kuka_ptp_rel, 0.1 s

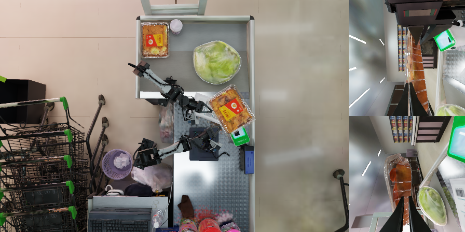R joints 37 99 59 38 -14 90, 397 118 254, 63 78 -4, -4 -2 -100, 9. L joints -17 41 32 8 -18 90, 308 189 284, 100 1 -2, -2 0 -100, 2. Camera 159 61 1976, -3 2 -100, 94 35 -2

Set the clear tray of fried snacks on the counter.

R: PTP_REL {A1 0.06, A2 -1.25, A3 0.18, A4 -1.40, A5 -0.03, A6 -0.11}
R: GRIP(45.8)
L: GRIP(0.0)
